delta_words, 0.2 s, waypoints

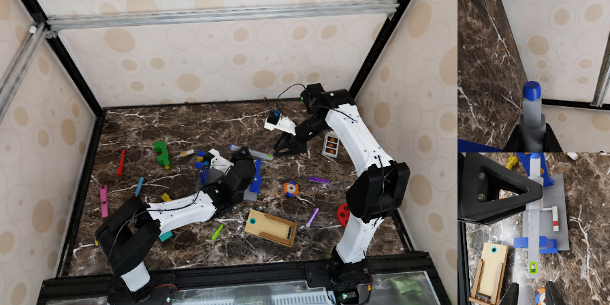R 153 707 463, -63 77 -10, 19 27 94, 24. L 48 730 472, 19 27 94, 17 -95 24, 19. Camera 927, 0 84 54, 100 0 0

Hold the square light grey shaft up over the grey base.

R away 1 tipaway 0 open 1 L left 2 up 1 away 1 tipaway 0 close 19
